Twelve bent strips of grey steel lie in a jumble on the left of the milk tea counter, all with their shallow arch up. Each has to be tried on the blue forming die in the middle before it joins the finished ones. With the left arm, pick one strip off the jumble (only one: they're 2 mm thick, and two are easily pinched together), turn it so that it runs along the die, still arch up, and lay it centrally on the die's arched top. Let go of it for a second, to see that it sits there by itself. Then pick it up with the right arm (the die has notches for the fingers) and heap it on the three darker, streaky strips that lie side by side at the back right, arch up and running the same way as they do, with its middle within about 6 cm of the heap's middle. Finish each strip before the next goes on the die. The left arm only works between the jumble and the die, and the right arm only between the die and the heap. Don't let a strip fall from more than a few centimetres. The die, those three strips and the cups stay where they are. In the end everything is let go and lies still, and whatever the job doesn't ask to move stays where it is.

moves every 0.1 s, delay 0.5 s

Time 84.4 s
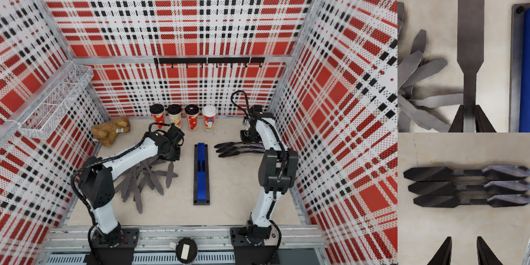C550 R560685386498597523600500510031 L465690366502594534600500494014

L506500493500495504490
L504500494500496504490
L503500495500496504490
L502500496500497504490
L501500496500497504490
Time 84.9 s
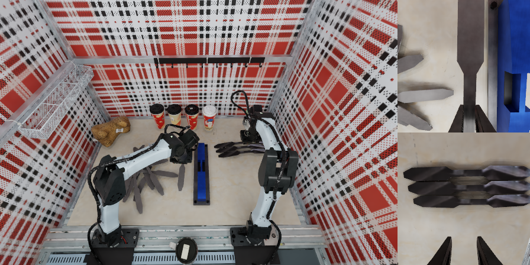C550 R560685386498597524600500510031 L477690363502594534600500495014

L500500496500497504490
L500500496500497504490
L500500496501497504490
L500500496501497504490
L497500497501497504490
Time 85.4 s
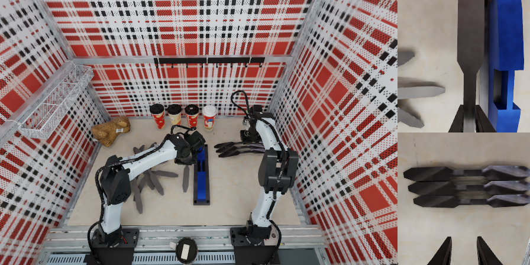C550 R560685386498597524600500510031 L482690362501594534600500496014

L495500498500497504490
L493500499500497504490
L492501499500497504490
L492501499500498504490
L492501499500498504490
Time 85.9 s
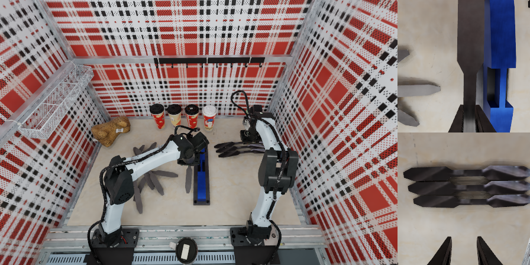C550 R560685386498597524600500510031 L485690360501594534600500496014

L493501499500498503490
L496500500
L498500500
hold
hold
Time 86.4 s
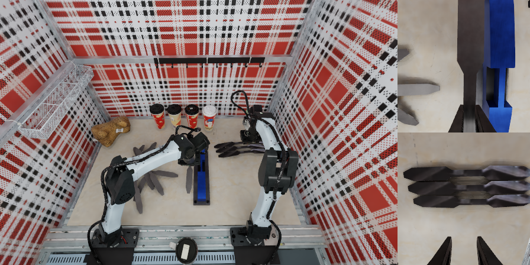C550 R560685386498597524600500510031 L484690360499594534600502497014

hold
L513499498
L525497495500499498490
L535504494499499497490
L536511493498499497490
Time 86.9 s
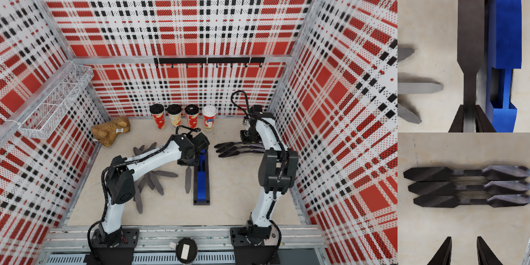C550 R560685386498597524600500510031 L483690360497594535600503499014

L526522497498498498490
L518529500498498499490
L510528502
L509524504
L507516502
L504511500
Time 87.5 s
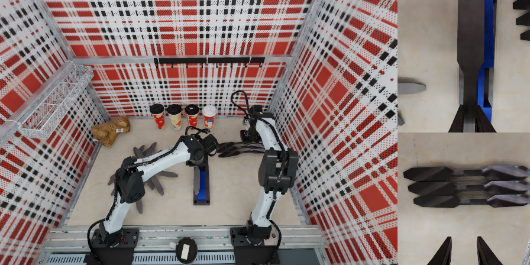C550 R560685386498597524600500510031 L496692360500594535600501499014

L502508499
L501507498
L500507497
L500507497
L500506497
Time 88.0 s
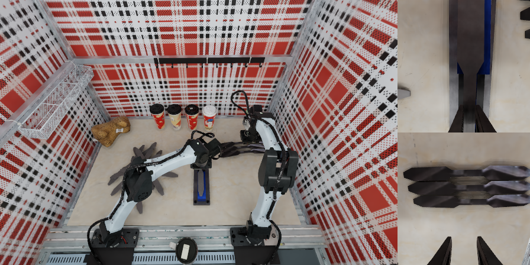C550 R560685386498597524600500510031 L498699361499594535600500501014

L500504498
L501502498
L501502498
L501500499499501500526
L501498499499501500526
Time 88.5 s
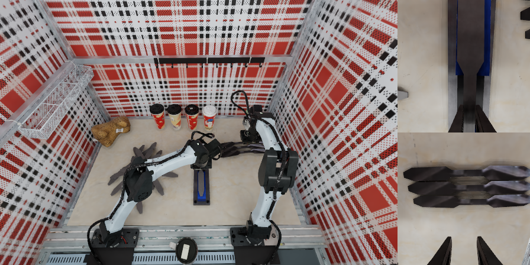C550 R560685386498597524600500510031 L498700361499594535600501501014

L500486499499500500520
L498473499
R489500495498500500507 L489465499500497501500
R478500489497501500508 L476466498499494502500
R468500484495501500505 L461474496498490504491
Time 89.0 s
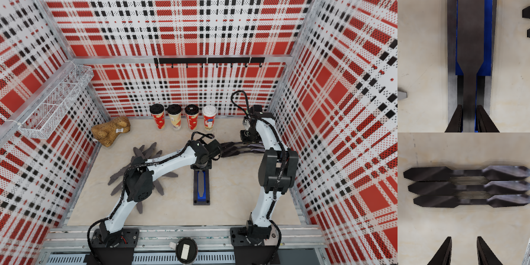C550 R560685386498597524600500510031 L498701361499594534600500501038

R460500478494502500500 L453472496500489503491
R459500473493503500500 L447473499502487502494
R461498471493504499500 L445476502503487502500
R463494471494505499500 L447482504504487502500
R464493471494505499500 L449487505504487502500
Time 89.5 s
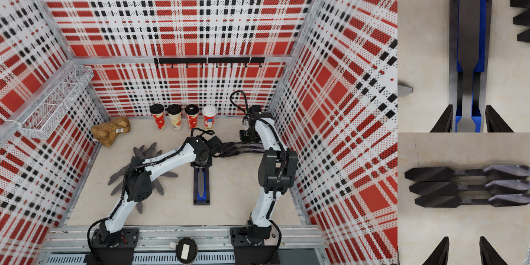C550 R556685386497597523600500509038 L497694360498594533600501503034

R464493471494505499500 L451489505505487501500
R465494471494505499500 L452489506505487501500
R465493471494505498500 L452488506506487501500
R465492473495505498500 L452488506506487501500
R465492474495505498500 L451490505506487501500
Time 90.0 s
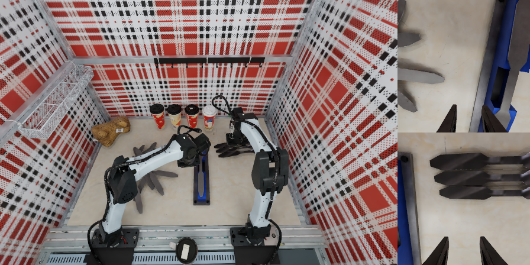C550 R538687379497599515600501509038 L478690358490595531598504518029

R465494475494506499500 L451491505505488501500
R466498475493506498500 L452492504505488501500
R466502475492506498500 L452493504505488502500
R468507476492505497500 L455494503505489502500
R470509477492505498500 L458495503505490502500
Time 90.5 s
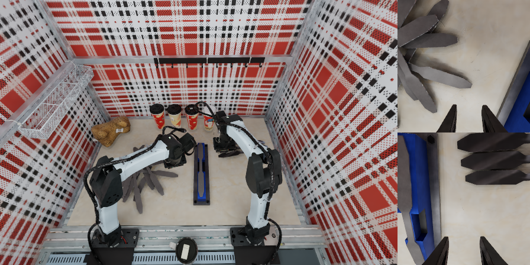C550 R522686371498600509600502507038 L461691358484594530594506533029

R476511481493504498500 L463495503505491502500
R480512484494504498500 L467495503505492502500
R486514487495503498500 L472495503504493502500
R488514490496502499500 L475495503504494502500
R492513492497502499500 L478495502504495502500
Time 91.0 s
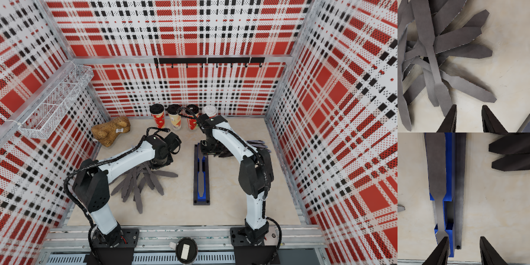C550 R509685365499600505600501504038 L445692358479593529589506545029

R494515494 L479494501504495502500
R496516494 L481494501504496502500
R497517494497500499500 L482493502503496502500
R497516494 L483493502503496503500
R497515494 L483493501503497503500
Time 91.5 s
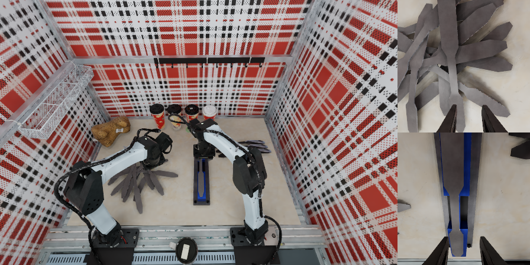C550 R501689361499600501600501501038 L435694359475593528584506553029

R498515494 L483494500503497503500
R498516494 L482495500503496502500
R498513493498499498500 L485493501503497502500
R498510494 L488492501503498502500
R499508493 L490491500503499502500
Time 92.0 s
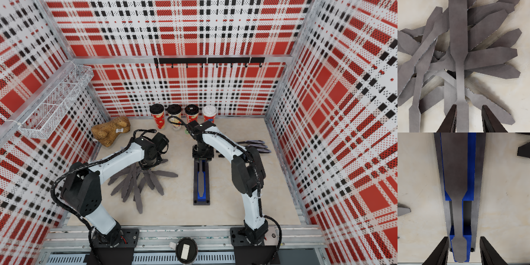C550 R500693362499600500600501500038 L432695359474592528583506556029

R500507493497500498500 L490491500502499502500
R501507493497500498500 L490491500502499502500
R501507492497500498500 L491492500502499502500
R501506493497499498500 L492493499502499502500
R501504494 L494496498
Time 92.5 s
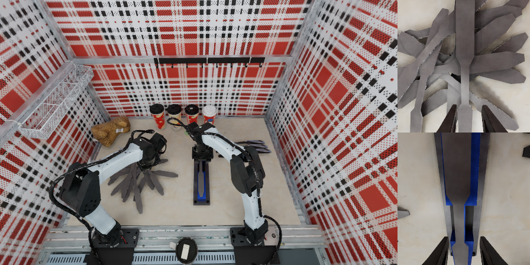C550 R500695362499600501600501500038 L430696359473592528581506558029

R501502497 L496499498
R502500498 L497501498
R501500498 L499501499
R501500498
hold
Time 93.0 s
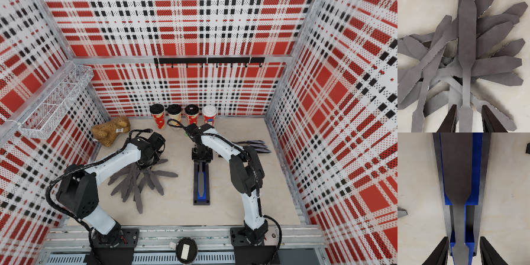C550 R500697361500600499600500500038 L428693360472591531581505559029

hold
hold
hold
hold
R497507501 L500512500
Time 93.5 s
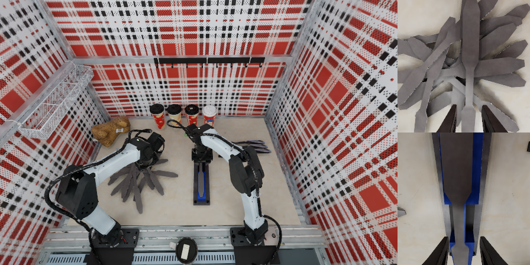C550 R500697360500600498600500500038 L427693359471591530580506559029

R495515502 L499523500501500500500
R495516502 L499534501502501500500
R495512504 L501537504504501499500
R495505506503500502500 L503532509505500499500
R495500506503501502500 L505527512505500498500
R496500505503501502500 L506516512505500498500
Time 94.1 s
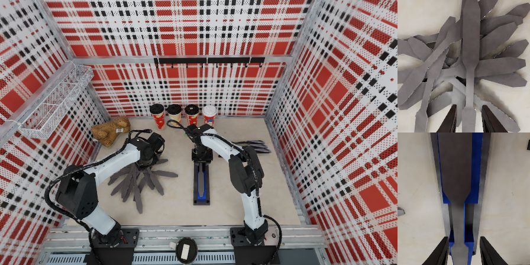C550 R500698360501600497600499501038 L427696358471591529580507559029

R497499504503501502500 L504508510504500498500
R497499504 L503504508503500499500
R497498503 L502504505
R498497503 L502504503
R499497502 L501505502
